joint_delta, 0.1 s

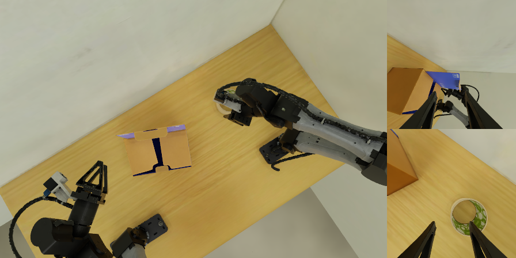R joints 26 56 33 -36 -8 -12, 208 -186 100, 39 33 -86, 64 -77 -1, 59. L joints 15 39 35 -23 59 -62, 238 225 270, 67 -71 -23, 9 -23 97, 51. Camera 128 7 949, 10 -6 -99, -53 -85 0

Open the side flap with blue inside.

R578463482550536546501 L457504512446455556499
